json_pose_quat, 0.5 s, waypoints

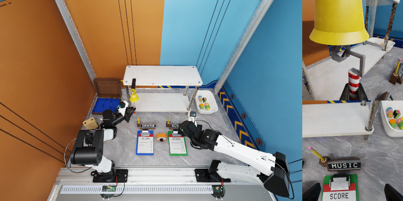R 247 -165 166, 78 -5 -62, -7 -100 -1, 92. L 366 182 187, 67 -75 -2, -75 -67 0, 13. Camera -143 75 863, 65 -1 -76, -1 -100 1
{"right": {"position": [0.247, -0.165, 0.166], "rotation": [0.012, 0.900, -0.034, 0.434], "gripper": 0.092}, "left": {"position": [0.366, 0.182, 0.187], "rotation": [0.285, 0.650, -0.292, 0.640], "gripper": 0.013}}

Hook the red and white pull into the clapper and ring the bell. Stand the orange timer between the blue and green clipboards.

{"right": {"position": [0.255, -0.237, 0.189], "rotation": [0.003, 0.939, 0.000, 0.344], "gripper": 0.093}, "left": {"gripper": 0.000}}
